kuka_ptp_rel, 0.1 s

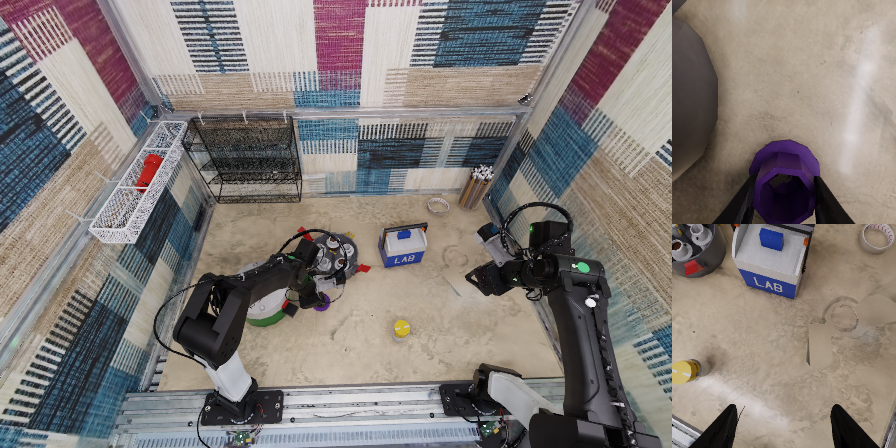R joints -14 59 69 -71 -22 -34, 239 -299 241, 51 25 -82, 43 -90 0, 66. L joints -27 98 58 -35 16 52, 281 109 32, 7 -36 -93, -99 -16 -1, 41. Camera -113 60 882, 63 -1 -78, -3 -100 -1

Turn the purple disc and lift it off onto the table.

R: GRIP(66.5)
L: PTP_REL {A1 -0.09, A2 -0.04, A3 -0.05, A4 0.04, A5 0.01, A6 -0.05}
L: GRIP(25.3)
